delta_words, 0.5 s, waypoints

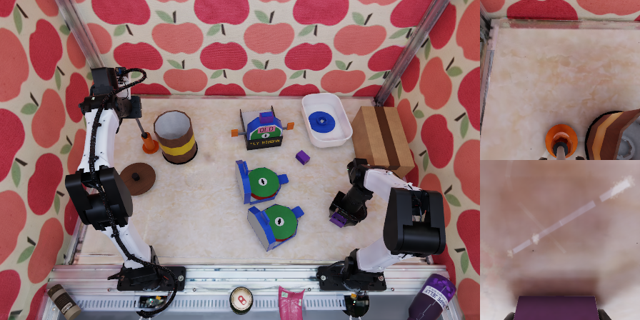R 348 944 331, -15 97 -19, 81 1 -59, 50. L -344 726 631, -3 75 66, 100 0 4, 20. Camera 963, 1 86 51, 100 -1 0

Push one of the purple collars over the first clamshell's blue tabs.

R tipaway 1 close 50 L down 13 away 5 tipaway 1 close 20
